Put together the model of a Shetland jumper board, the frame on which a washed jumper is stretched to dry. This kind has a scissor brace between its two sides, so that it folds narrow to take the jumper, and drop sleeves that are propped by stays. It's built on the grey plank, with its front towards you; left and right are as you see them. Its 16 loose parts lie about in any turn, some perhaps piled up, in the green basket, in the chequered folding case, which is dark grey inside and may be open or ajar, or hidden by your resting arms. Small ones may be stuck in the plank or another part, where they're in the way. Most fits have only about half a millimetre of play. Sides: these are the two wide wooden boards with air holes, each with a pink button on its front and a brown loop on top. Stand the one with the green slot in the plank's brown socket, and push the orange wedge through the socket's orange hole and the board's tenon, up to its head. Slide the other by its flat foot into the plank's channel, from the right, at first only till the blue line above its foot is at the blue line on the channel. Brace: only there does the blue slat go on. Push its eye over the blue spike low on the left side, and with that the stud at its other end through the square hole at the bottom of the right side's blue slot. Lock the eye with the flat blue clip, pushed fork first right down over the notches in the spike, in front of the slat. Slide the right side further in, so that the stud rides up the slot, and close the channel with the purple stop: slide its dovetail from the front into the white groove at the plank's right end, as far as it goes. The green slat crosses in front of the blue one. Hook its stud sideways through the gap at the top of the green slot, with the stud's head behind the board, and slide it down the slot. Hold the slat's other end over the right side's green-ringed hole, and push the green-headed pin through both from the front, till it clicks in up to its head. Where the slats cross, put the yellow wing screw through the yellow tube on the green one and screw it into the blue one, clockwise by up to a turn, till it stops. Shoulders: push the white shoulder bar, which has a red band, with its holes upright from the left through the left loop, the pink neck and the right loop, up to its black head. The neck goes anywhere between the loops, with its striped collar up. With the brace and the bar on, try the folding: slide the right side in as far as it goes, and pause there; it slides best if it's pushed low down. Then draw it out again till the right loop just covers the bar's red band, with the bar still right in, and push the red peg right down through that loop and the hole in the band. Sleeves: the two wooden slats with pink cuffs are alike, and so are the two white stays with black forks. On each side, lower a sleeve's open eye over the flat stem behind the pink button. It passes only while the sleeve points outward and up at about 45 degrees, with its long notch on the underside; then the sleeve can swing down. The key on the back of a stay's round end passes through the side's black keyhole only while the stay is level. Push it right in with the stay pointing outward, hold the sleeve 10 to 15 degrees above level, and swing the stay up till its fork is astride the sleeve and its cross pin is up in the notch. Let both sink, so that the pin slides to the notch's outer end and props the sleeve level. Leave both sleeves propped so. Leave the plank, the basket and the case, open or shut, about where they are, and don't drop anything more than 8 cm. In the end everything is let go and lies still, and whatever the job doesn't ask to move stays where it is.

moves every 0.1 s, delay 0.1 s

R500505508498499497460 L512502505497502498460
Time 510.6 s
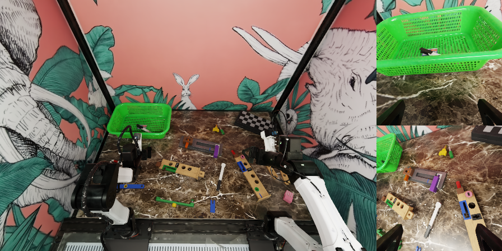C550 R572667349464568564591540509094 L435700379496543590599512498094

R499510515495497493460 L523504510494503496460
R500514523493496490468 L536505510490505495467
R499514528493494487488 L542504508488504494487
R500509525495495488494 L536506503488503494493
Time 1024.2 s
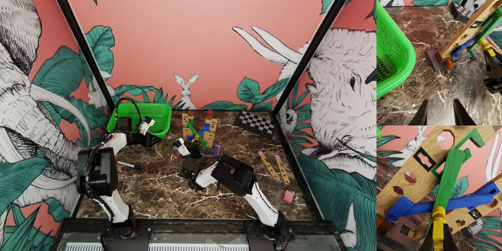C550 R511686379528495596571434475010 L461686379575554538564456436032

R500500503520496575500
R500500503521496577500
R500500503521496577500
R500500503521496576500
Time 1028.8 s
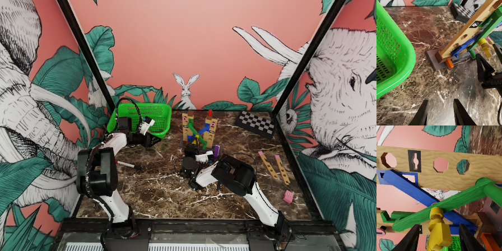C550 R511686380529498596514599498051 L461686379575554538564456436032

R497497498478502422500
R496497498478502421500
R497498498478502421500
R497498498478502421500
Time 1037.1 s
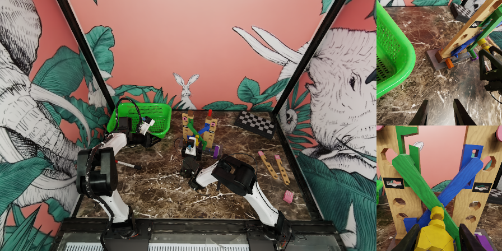C550 R512686380530496595594486470051 L461686379575554538564456436032

R496500498479502422500
R496500497479502422500
R496500497485501444500
R496500497491500466500
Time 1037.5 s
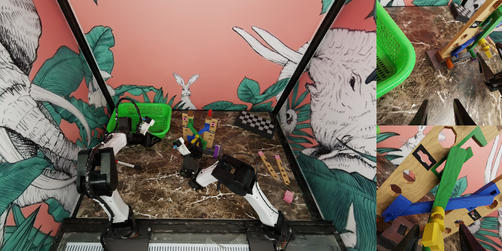C550 R512685380529495596557421479051 L461686379575554538564456436032

R496500497496499484494
R496500497499498493494
R496500498500498497488
R495500498500498499488
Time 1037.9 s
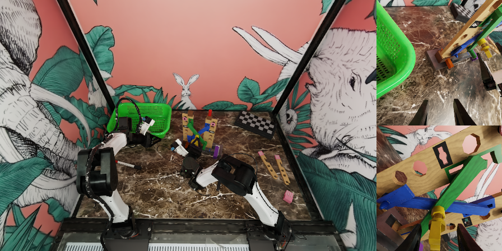C550 R512686380529495596537409484041 L461686379575554538564456436032

R495499498501498501488
R495499498501498502488
R497499499501499502488
R498500501501499501488
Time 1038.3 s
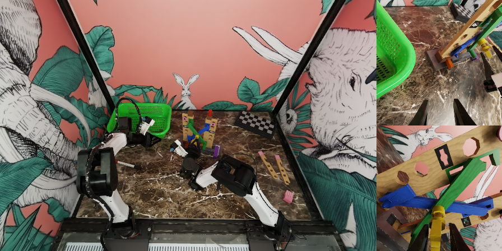C550 R511685379528495596537408484025 L461686379575554538564456436032

R499500501501499501488
R499501501500499501490
R499500501500500501492
R500500501500500501494
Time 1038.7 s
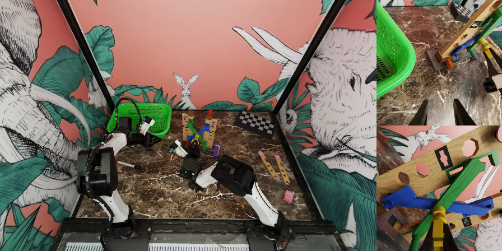C550 R511686379527494596538409484010 L461686379575554538564456436032

R500500501500500500495
R500500501500500500495
R500500502506499521504
R500500502512498543500
R500500503516497561500
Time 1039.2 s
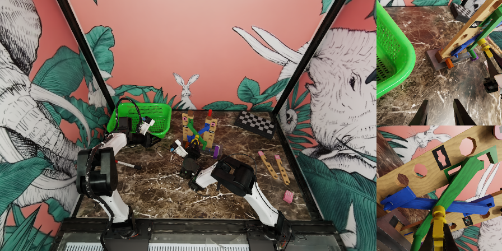C550 R511686379527494596546413482010 L461686379575554538564456436032

R500500503519497571500
R500500503520496575500
R500500503521496576500
R500500504521496577500
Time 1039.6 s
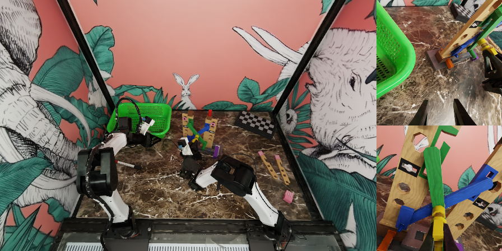C550 R511686379528495596589464472010 L461686379575554538564456436032

R500500504521496577500
R500500504521496578500
R499500503521496578500
R499500504521496578500
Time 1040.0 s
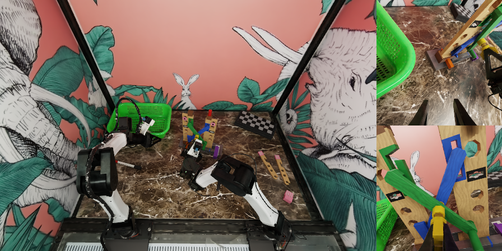C550 R511686379529496596584549477010 L461686379575554538564456436032

R499501504521496578500
R500501504521496577500
R499501504521496577500
R499501504521496576500
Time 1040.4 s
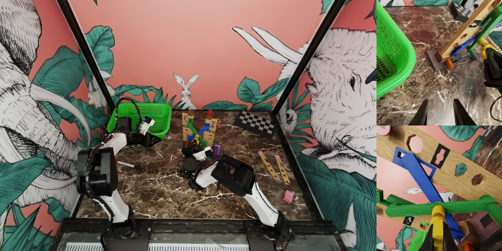C550 R511686379529497596535594493010 L461686379575554538564456436032

R499500504521495576500
R499500504515496555500
R498500503509497534500
R498500503504498516500
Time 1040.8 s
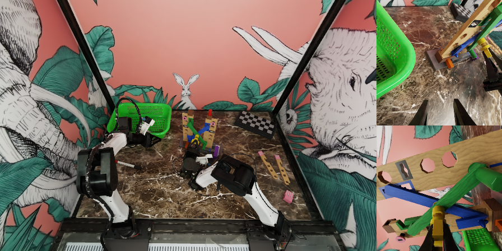C550 R510686379528497596470595511010 L461686379575554538564456436032

R498500503502499506500
R498500504
R498500503
R498500503
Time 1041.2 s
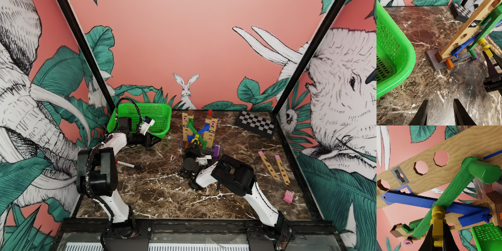C550 R510685379528497596460590514010 L461686379575554538564456436032

R498500503
R498500503
R498500502
R498500502
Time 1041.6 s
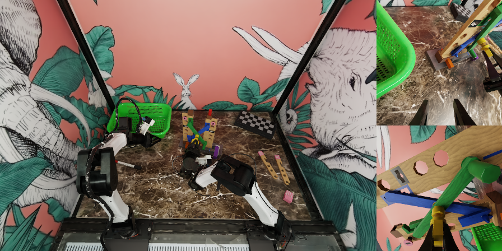C550 R510685380528497596460590514010 L461686379575554538564456436032

R498500502
R498500502
R500499501499499500500
R501499501498500501500
R502498501497499501500
R502497501496499500500
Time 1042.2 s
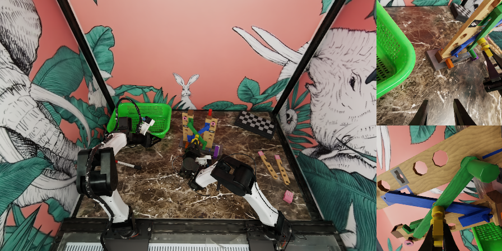C550 R510685380529498596458590515010 L461686379575554538564456436032

R503496501495498499500
R503496501495498499500
R503497500496498499500
R503498501498498499500
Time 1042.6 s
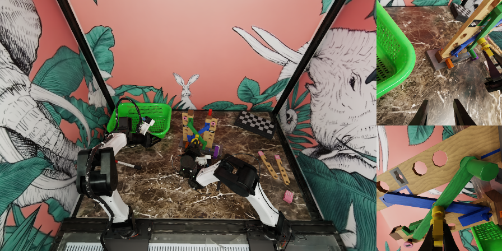C550 R510685380529502596458590511010 L461686379575554538564456436032

R503498501
R503498501
R503498501
R503498500
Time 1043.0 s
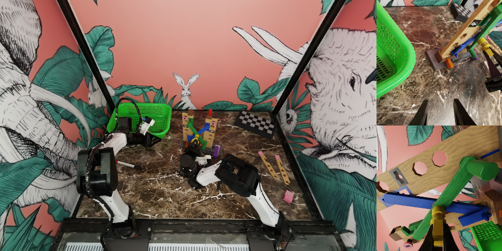C550 R510685380528502596457590511010 L461686379575554538564456436032

R503497501
R502498501
R502498500
R502498500
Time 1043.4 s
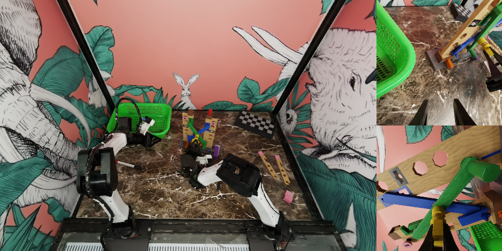C550 R511685380527502596458590509010 L461686379575554538564456436032

R502498500
R502498500
R501498500
R501498500
R502499500
R501498500
R501498500
R501499500
R502498500
R503498500
R503497500
R504497499
R504497499
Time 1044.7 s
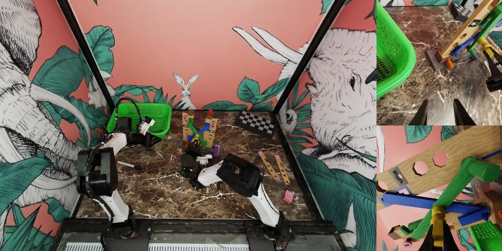C550 R511685380526503597459591509010 L461686379575554538564456436032

R503497499
R503497499
R503497499
R503497499
R503497500
R503497499
R503497499
R503498499
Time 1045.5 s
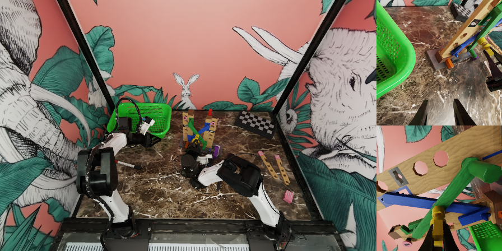C550 R511685380525503597459591508010 L461686379575554538564456436032

R502498499
R500499497
R500499498
R500499498
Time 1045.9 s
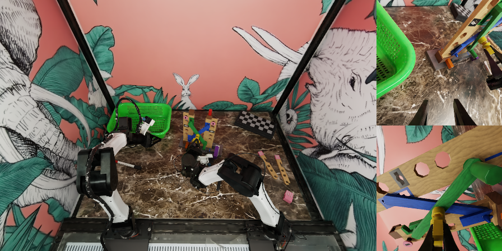C550 R512685380526503597459591509010 L461686379575554538564456436032

R500499498
R500499498
R500499498
R499499498
R500499498
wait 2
R500500500
R500500501500500500500
R500500501500500500540
R499500501500500500540
R498501500499499500526
R496504501499498498500
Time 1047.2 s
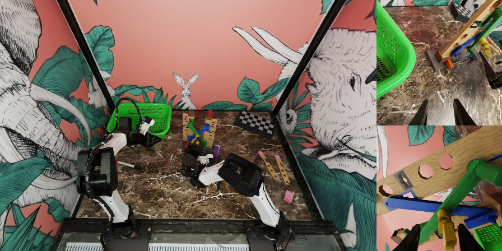C550 R513683380528502596457590511049 L461686379575554538564456436032

R495505501498497498500
R496505501499497498500
R496505501499498498500
R497504501
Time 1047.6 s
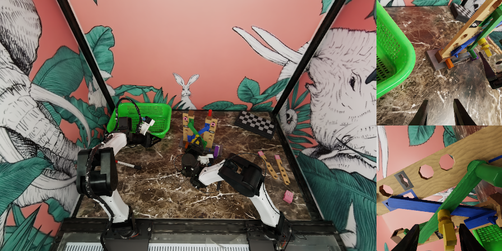C550 R513683380528502596458590510051 L461686379575554538564456436032

R497504501493498477500
R497504501487499456500
R498503501482499438500
R499502501480499428500
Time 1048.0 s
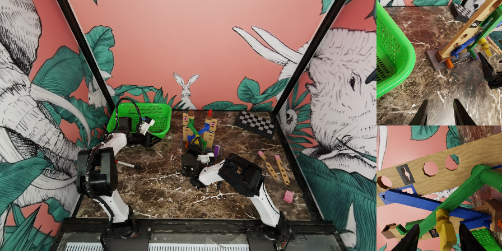C550 R512684380527503596478597504051 L461686379575554538564456436032

R499501501479499424500
R499500501479499422500
R499500501479499421500
R499499501479500421500
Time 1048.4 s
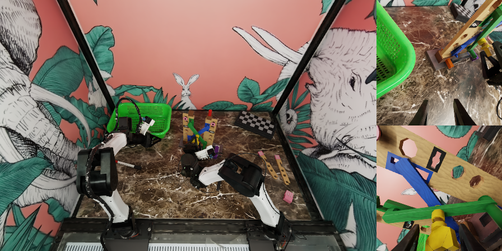C550 R512685380528503596546587484051 L461686379575554538564456436032

R498499501479500420500
R498499501479500420500
R499499501479500421500
R499500501479500421500
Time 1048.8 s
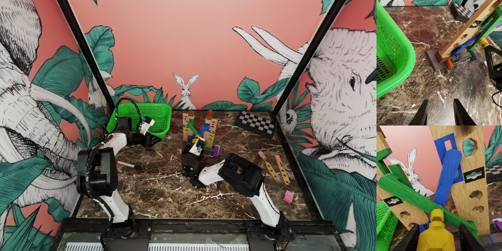C550 R512685380528502596593526473051 L461686379575554538564456436032

R499500501479500421500
R499500501479500421500
R499500501479500422494
R499500502479500422494
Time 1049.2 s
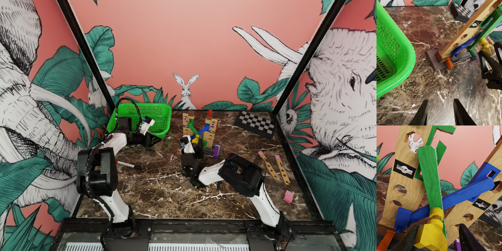C550 R512685380527501596583449477050 L461686379575554538564456436032

R499499502485500444488
R499499501491501466488
R499498501496501484489
R499497501499501494495
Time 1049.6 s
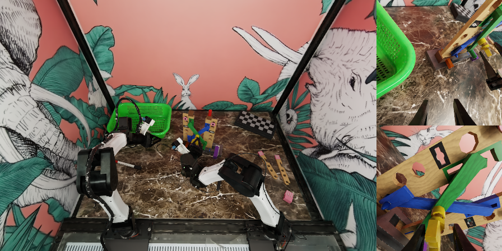C550 R512685380527501596544411489034 L461686379575554538564456436032

R499497501
R499497501
R499497501
hold
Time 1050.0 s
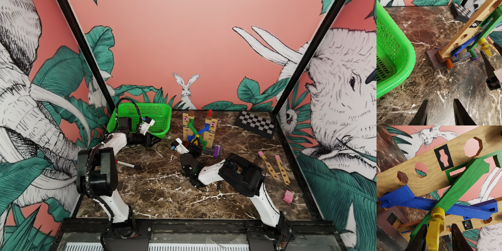C550 R512685380527501596539408490031 L461686379575554538564456436032

hold
hold
hold
hold
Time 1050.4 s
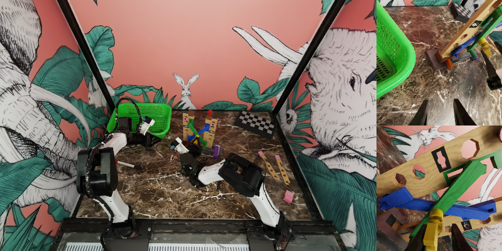C550 R512684380527501596540409489031 L461686379575554538564456436032

R501502500
R500503500
R500503500
R499503499
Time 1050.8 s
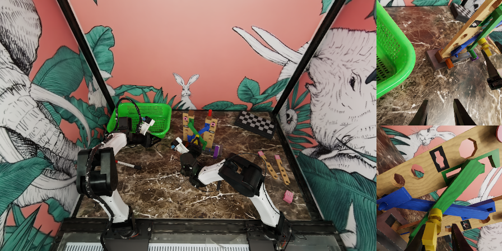C550 R512684380527500596541409489031 L461686379575554538564456436032

R498504498501500499500
R498505497
R498505497
R498502497
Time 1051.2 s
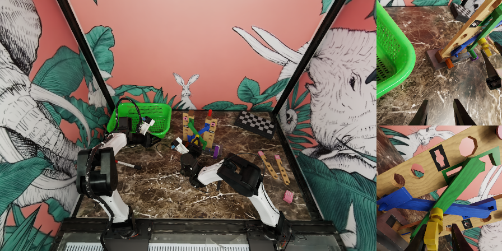C550 R512684380528499596542410487031 L461686379575554538564456436032

R498501497
R497501497
R497502497
R497502497500498497500
